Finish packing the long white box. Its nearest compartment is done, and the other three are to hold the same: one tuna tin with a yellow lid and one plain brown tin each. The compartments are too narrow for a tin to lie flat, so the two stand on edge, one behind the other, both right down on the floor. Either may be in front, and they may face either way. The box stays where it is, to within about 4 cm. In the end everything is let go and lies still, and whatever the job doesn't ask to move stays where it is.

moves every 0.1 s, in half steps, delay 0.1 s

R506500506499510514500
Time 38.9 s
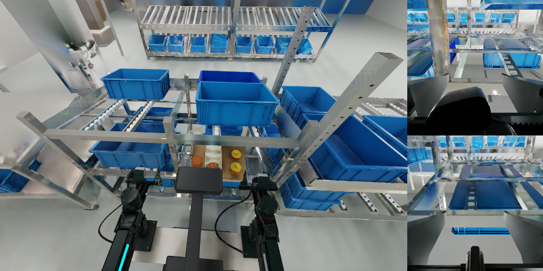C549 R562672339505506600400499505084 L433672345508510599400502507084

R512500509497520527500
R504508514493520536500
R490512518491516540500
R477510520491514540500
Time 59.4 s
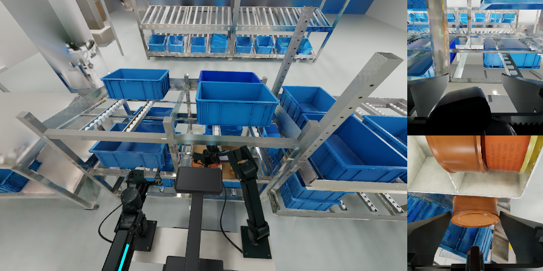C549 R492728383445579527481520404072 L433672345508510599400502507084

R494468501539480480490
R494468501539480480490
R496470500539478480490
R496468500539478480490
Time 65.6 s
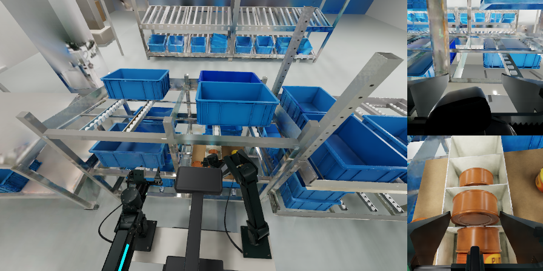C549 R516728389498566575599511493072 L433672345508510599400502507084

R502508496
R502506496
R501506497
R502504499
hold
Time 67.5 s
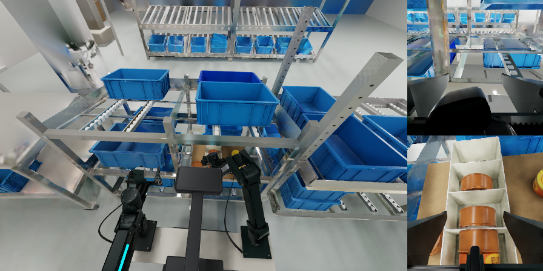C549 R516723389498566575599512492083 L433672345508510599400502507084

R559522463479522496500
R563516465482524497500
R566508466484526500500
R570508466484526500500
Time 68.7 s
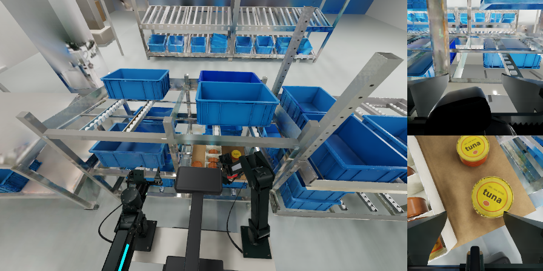C549 R545729375524582552588504453083 L433672345508510599400502507084

R518516494495510499500
R516514495496508500500
R515514494496508500500
R515514494495506499500
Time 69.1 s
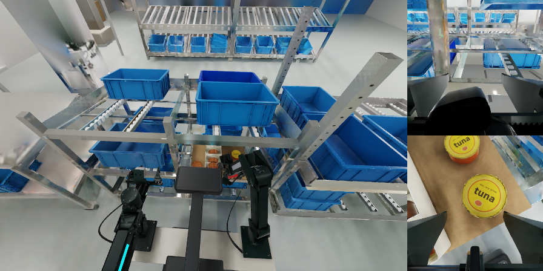C549 R547732374527583548585502448083 L433672345508510599400502507084

R512514493495506499500
R510510494496506500500
R507506496
R505504497
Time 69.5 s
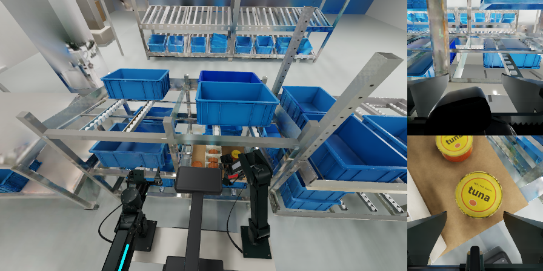C549 R549733373529584545584501445083 L433672345508510599400502507084

R503504498
R503504498
R501504497
R502502499
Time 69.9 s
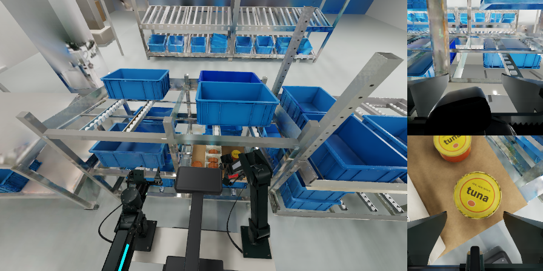C549 R549734373529584545583500445083 L433672345508510599400502507084

hold
hold
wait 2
R503506505
R506512510
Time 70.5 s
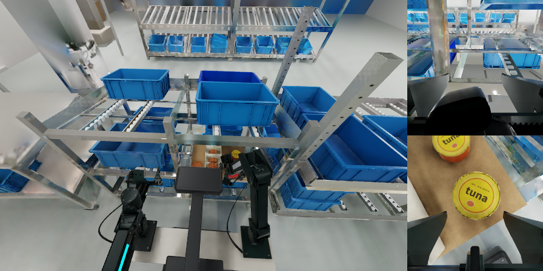C549 R550734373530585544583500444083 L433672345508510599400502507084

R509514516
R508514518
R506510515
R503506510
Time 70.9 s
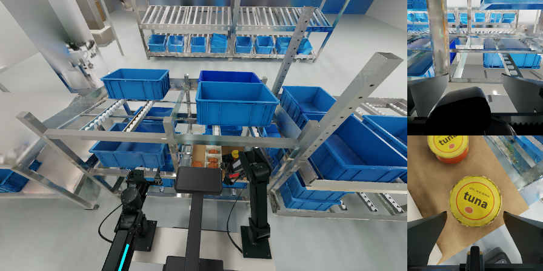C549 R552737375530585544583500444083 L433672345508510599400502507084

R501502506500498500463
R500500504500498500463
R499500503500498500477
R498500501500498500479
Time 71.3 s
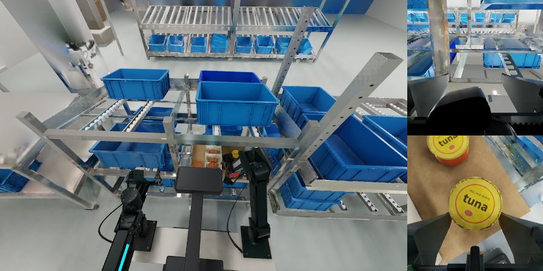C549 R552737376530585544583500444068 L433672345508510599400502507084

R498500501500498500479
R498500501500498500479
R498488501
R498474501
R496472505506510510490
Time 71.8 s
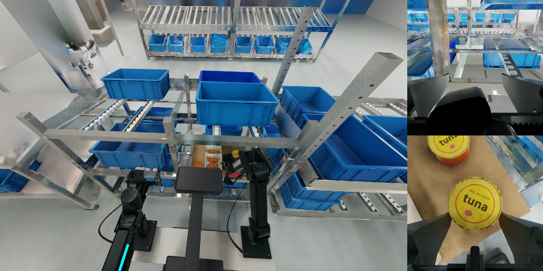C549 R552737376529585543584500445068 L433672345508510599400502507084

R493474511513522522490
R489476516517530529490
R490474518518530531490
R487474521518530531490
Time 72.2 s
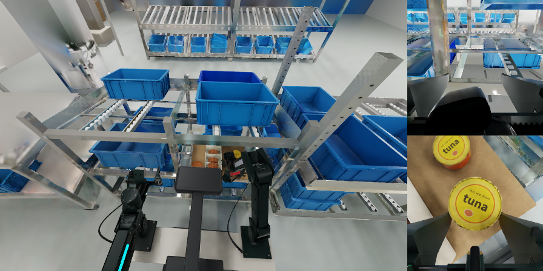C549 R550733377523586546576514436068 L433672345508510599400502507084

R486474524518532531490
R486474527519532533490
R484470532521530532490
R485468534521530532490
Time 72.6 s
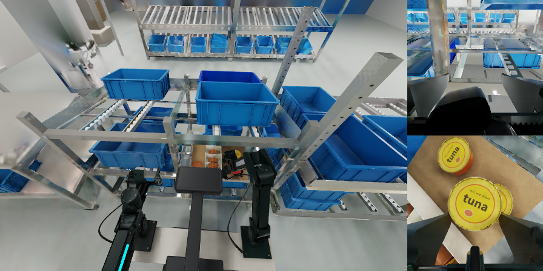C549 R548731380516586549561530427068 L433672345508510599400502507084

R482468533522530534490
R482468533522532534490
R481468534522532534490
R481468534520530535490
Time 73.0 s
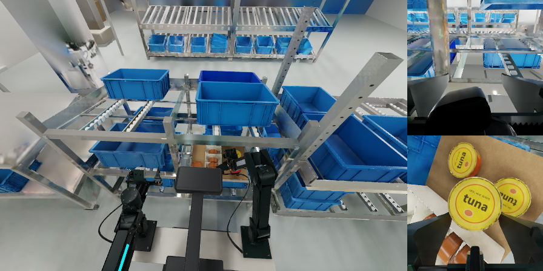C549 R545726385510582556537549421068 L433672345508510599400502507084

R480466537521528536490
R478466538523528535490
R480466537523530535490
R480466537521530536490
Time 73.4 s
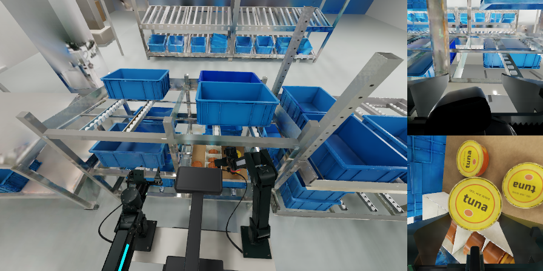C549 R542723389504578563513562422068 L433672345508510599400502507084

R477466536521528536490
R479468535521528536490
R478470534521528536490
R478468534520528539490
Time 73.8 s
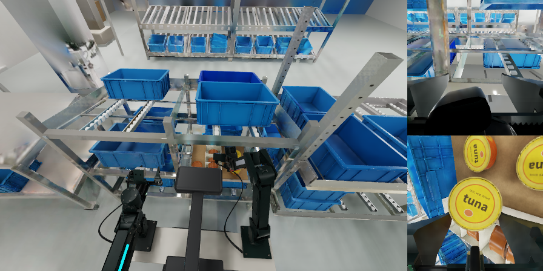C549 R540719394501572569487569429068 L433672345508510599400502507084

R476468535520528539490
R477468536520528539490
R478468534519528537490
R478468534519528537490
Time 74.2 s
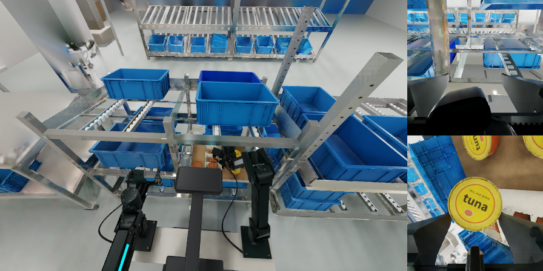C549 R537717398498566575464569438068 L433672345508510599400502507084

R476468535520528539490
R475470533520528539490
R475472533519528540490
R474472534519528540490
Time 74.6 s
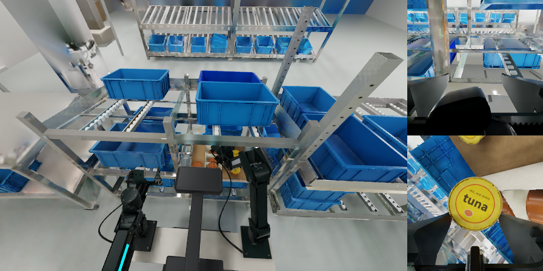C549 R532715403497559581438562452068 L433672345508510599400502507084

R474474534519528540490
R473476532519528540490
R472478531517528541490
R473478530517526541490
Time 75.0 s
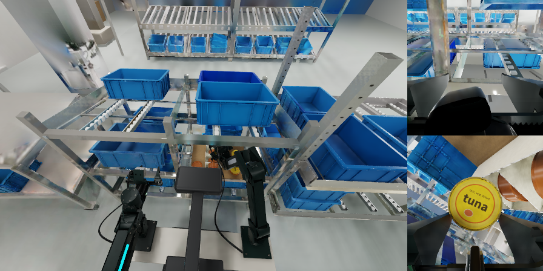C549 R528714407498553585419549467068 L433672345508510599400502507084

R475478529517526541490
R477480528520528542490
R477480528519526540490
R484480521514518529490
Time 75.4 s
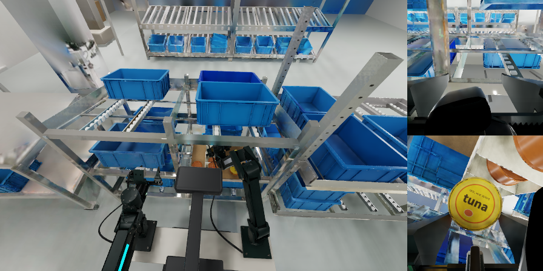C549 R523714411499547588406531483068 L433672345508510599400502507084

R488482519514516524490
R488484519514516524490
R484486516512516525490
R486484513512512521490
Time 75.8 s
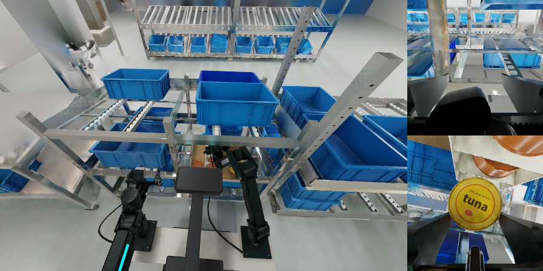C549 R521714413501543590402518492068 L433672345508510599400502507084

R491484512513514522490
R492486514515518526490
R489488513513518527490
R490484511511514519490
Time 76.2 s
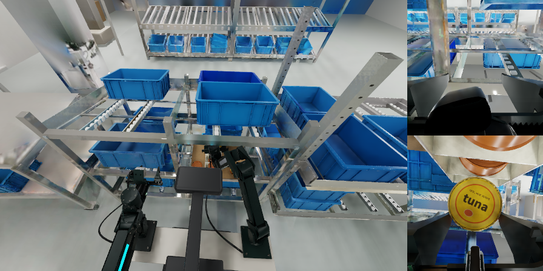C549 R519715414503540591400506500068 L433672345508510599400502507084

R496482509509508511490
R500482507509506507490
R501484506508504502490
R501484506508504502490
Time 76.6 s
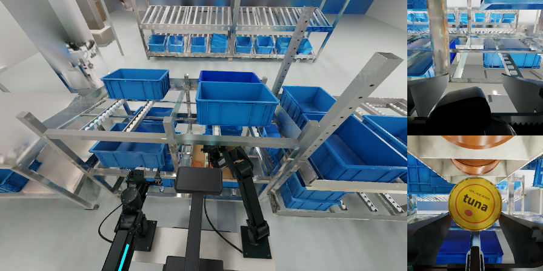C549 R518715415504539592400500504068 L433672345508510599400502507084

R501484506508504502490
R500488504505502501490
R498492501
R498496501
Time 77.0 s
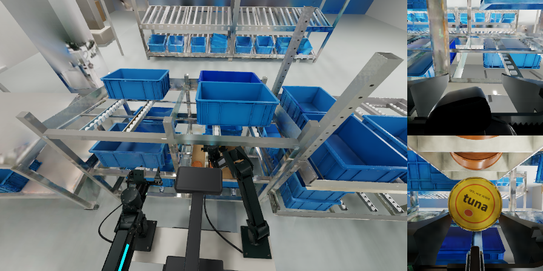C549 R519714416505537593400500505068 L433672345508510599400502507084

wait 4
R500516500
R497528499
R499528498
R499518494
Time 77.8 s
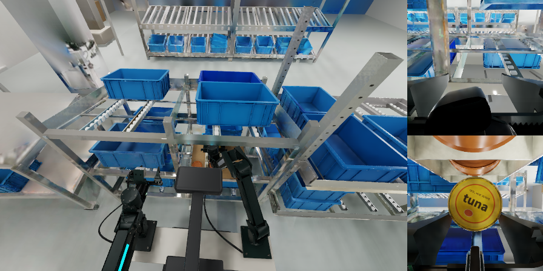C549 R518716416505536593400500505068 L433672345508510599400502507084

R499506494
R499506491
R501512486
R502516492494500501490
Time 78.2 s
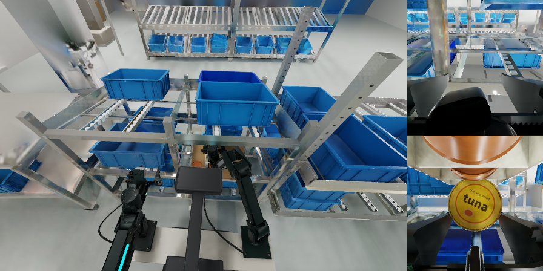C549 R518717415504535593400499505068 L433672345508510599400502507084

R500518500489500502490
R500522504484500500490
R503524505484500500490
R505526504484500500490
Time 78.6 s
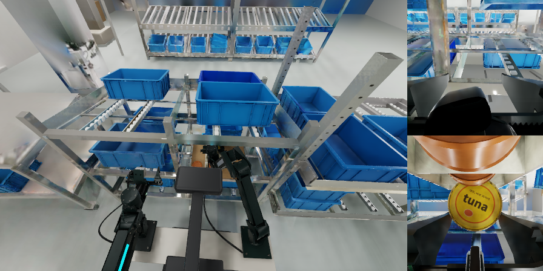C549 R517719415505540592400499505068 L433672345508510599400502507084

R504520500488500500490
R503514498493498500490
R503510498
R503508498
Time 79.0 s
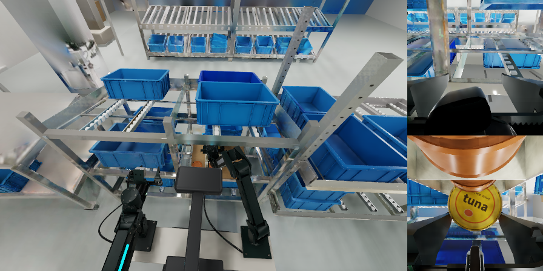C549 R518721416504544590400499505068 L433672345508510599400502507084

R503506498
R503506498
R503506498
R502506499
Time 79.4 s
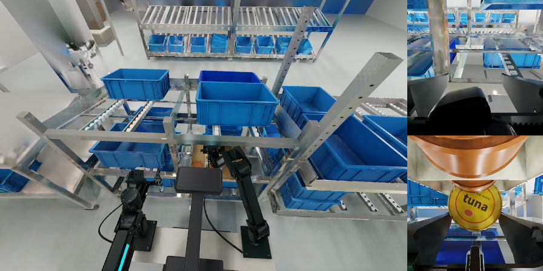C549 R518721416504545589400499505068 L433672345508510599400502507084

R501504497
hold
hold
hold
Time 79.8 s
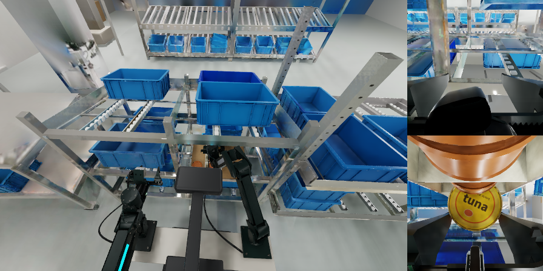C549 R518722416504545589400499505068 L433672345508510599400502507084

R500528504488500500490
R500554512479500500490
R501554506482500501490
R503536501492502502490
R498512501499502503514
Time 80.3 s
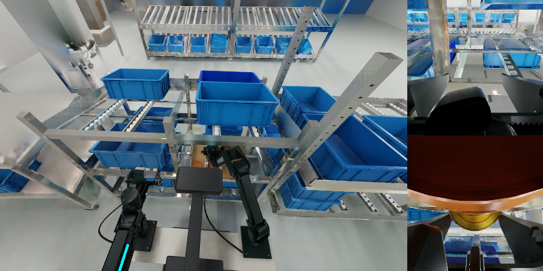C549 R519730416504553585400500505068 L433672345508510599400502507084

R497502502501500502510
R497498502501500502507
R497500502
hold
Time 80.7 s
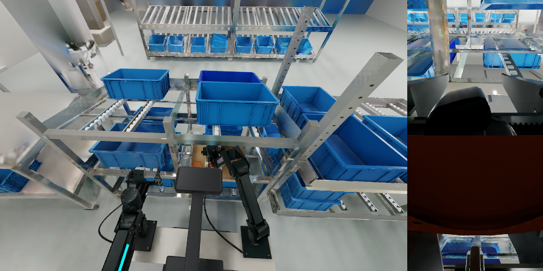C549 R519730417504553585400499505077 L433672345508510599400502507084

hold
R495480468
R494458439
R473466446494486494507
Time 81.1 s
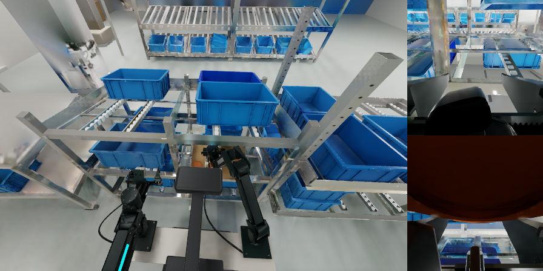C549 R519729413504554584400500505077 L433672345508510599400502507084

R455484471491474489507
R445506477485464483500
R440510477483460482500
R433500484486458485500
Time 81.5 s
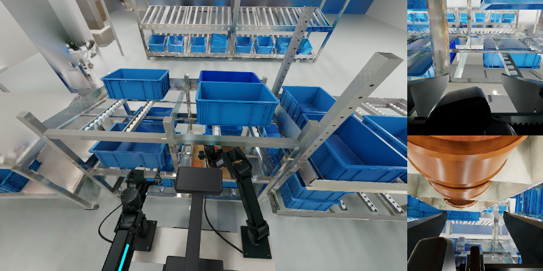C549 R510727407494559580401505489083 L433672345508510599400502507084

R435498487489458485500
R438504490489456485500
R440508493489456485500
R444518496489456485500
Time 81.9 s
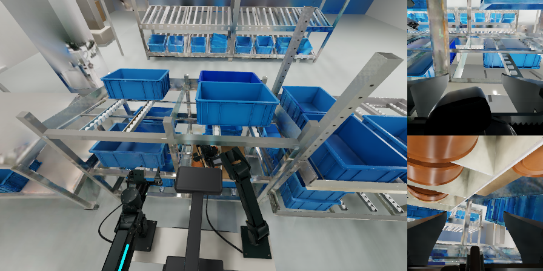C549 R498726406479565573408511463083 L433672345508510599400502507084

R445528493489456485500
R449542488487454486500
R452550486486456487500
R459556485482458485500
